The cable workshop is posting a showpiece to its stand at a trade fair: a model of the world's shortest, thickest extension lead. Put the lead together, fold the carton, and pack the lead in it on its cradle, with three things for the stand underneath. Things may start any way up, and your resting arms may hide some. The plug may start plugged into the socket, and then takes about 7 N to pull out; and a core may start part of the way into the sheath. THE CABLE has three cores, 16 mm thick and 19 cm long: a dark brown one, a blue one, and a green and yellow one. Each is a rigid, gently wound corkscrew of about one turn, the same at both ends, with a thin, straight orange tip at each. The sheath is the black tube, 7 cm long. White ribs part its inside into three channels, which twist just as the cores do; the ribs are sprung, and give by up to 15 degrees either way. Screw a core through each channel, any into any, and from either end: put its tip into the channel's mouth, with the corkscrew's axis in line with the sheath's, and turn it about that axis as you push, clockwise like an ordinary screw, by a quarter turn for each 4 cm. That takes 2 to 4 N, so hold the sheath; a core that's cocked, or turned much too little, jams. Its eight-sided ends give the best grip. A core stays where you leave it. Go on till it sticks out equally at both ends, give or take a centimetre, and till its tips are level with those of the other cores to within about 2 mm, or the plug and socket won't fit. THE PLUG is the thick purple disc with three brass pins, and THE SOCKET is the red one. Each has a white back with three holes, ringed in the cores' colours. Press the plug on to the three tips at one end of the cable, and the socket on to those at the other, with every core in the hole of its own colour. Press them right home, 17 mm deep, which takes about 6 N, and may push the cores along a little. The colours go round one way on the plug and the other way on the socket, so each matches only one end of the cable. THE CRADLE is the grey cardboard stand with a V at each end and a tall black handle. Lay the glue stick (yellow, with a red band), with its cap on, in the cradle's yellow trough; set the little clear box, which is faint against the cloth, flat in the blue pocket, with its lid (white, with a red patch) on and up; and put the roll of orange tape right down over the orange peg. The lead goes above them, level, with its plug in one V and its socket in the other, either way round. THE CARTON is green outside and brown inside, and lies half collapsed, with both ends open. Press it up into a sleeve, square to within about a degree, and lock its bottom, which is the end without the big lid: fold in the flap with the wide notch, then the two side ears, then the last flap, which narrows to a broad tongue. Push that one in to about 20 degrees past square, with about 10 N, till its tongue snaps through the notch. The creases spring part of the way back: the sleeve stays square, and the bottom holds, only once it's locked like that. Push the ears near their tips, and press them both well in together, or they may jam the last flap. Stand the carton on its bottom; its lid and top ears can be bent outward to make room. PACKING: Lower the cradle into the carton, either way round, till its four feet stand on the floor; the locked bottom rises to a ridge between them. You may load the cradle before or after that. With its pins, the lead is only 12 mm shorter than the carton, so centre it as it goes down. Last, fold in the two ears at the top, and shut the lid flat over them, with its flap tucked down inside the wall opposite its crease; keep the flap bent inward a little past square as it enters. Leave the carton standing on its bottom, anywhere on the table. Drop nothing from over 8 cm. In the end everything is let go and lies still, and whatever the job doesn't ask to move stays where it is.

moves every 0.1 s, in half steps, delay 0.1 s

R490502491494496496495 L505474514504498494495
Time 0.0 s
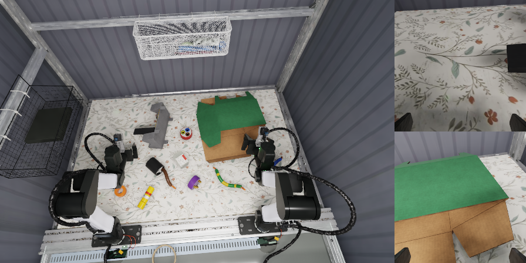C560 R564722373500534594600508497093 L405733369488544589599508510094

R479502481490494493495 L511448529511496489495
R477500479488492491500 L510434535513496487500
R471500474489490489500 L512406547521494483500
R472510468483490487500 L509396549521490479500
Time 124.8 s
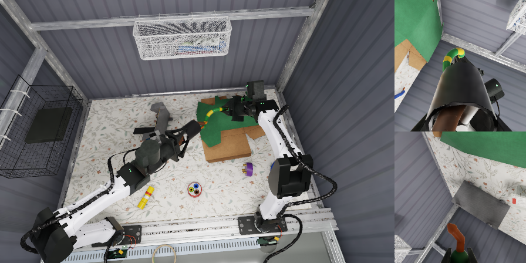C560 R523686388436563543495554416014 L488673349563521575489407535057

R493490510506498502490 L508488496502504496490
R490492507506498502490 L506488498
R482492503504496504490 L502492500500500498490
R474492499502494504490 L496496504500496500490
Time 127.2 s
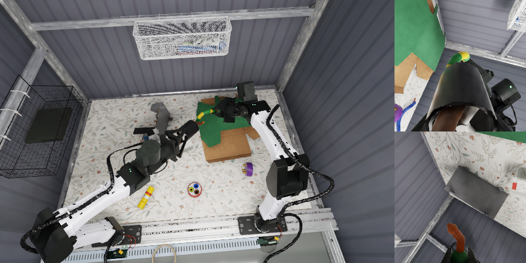C560 R512684384430561538499552415014 L486675350559523577501404528057

R492500496 L504492498
R492500496 L504492498
R492500496 L504492498
R492500496 L504492500
R492500498 L502494500
R492500498 L502492500
R494502500 L502492500
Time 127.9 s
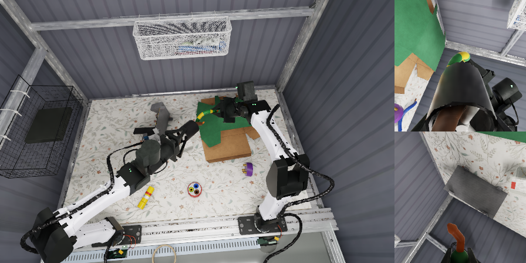C560 R512684384430561537500552414014 L486675350559523577502404527057

R494502500 L502494500
R494502502 L502492500
R496502502500500498490 L502494504506500506490
R498500504498500494490 L504494506509500513490
R500500502496500492490 L504494508513500517490
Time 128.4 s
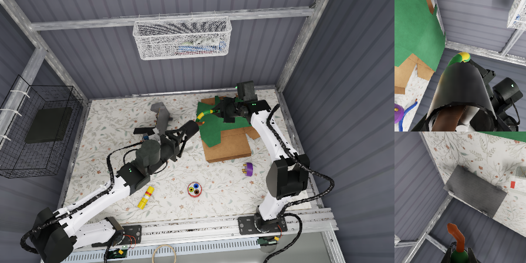C560 R512684383430562537500551414014 L486675350559523577504403526057

R502502504497500490490 L505492510515502519490
R506514506497502490490 L511488511523506525490
R506520508495502490490 L515486513528508530490
R506522508494502492490 L519492515534510536490
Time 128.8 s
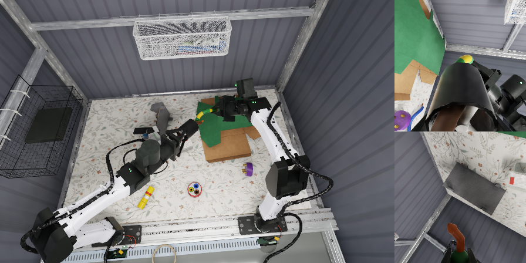C560 R511681383431563536502551414014 L486674350559522578515403516057

R503522510496502492490 L519492517536512538490
R504522508496502492490 L521494517536514540490
R503520510496502494490 L521492515538516540490
R503518512496502494490 L519492517538514540490
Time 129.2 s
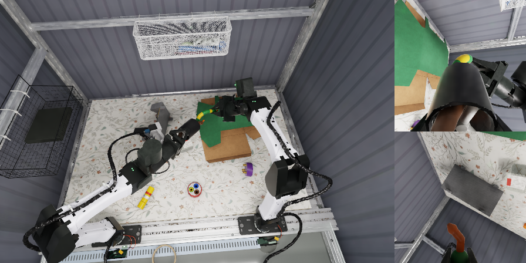C560 R511681382432565535503550413014 L487675352559521578534406500057

R501518512496502494490 L519494517538514540490
R499516510496500494490 L519496519538514540490
R498516508 L517496519538516542490
R496514506496498498490 L517498519536516542490
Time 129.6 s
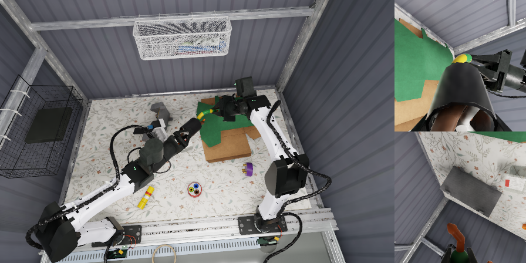C560 R512682383433566534504549413014 L489676353560520577551416481057

R494514502 L519500519536516542490
R492512502494496500490 L519500519536514542490
R490510499494496500490 L517502521536514542490
R488508497492494502490 L517502521536514542490
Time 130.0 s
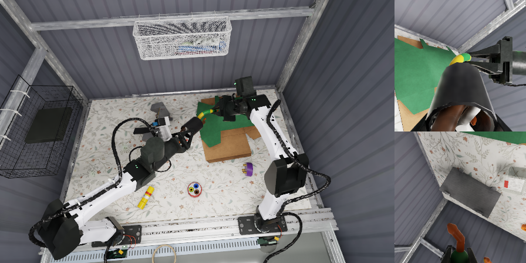C560 R512682383434567534504548413014 L490677354561519577565433465057

R486508495492494502490 L517504521536514542490
R484508493492494504490 L517504521536514544490
R483510489492492504490 L519508521534516544490
R481508487490492505490 L519508521534516544490
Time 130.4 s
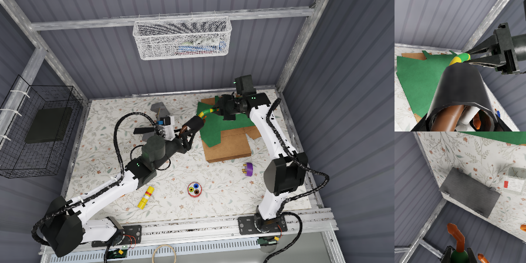C560 R512681383434568533505548413014 L491677356562519576574454451057

R479508487490492505490 L517508521534516544490
R479508485490492505490 L517508521536514544490
R477508483490490505490 L517510521534514544490
R477506483488490505490 L517510521534514542490
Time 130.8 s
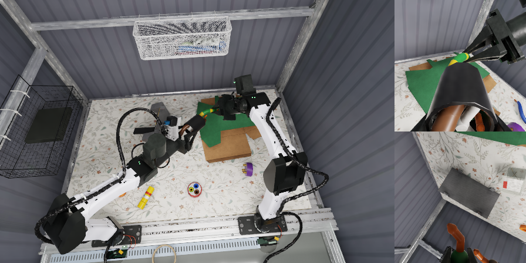C560 R512682383435568532506547412014 L491678358563519575577480440057

R475504483488490505490 L517510523534514542490
R473504479488490505490 L517510523534516544490
R473506477488490507490 L519512521534516544490
R473508479490490505490 L517514521532516544490
